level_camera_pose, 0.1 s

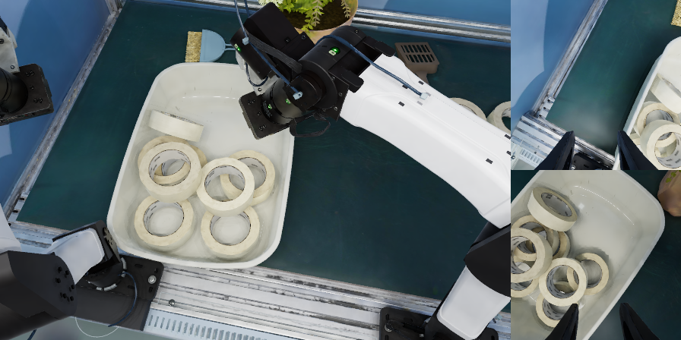R 14 507 375, -24 88 42, 88 1 47, 38. L -356 484 380, -14 87 47, 95 -1 31, 42. Camera 746, 0 88 47, 100 0 0
R503627344476588542588501547038 L411621345486587547595499531042

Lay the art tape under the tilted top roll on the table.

R496627345477587543587499549038
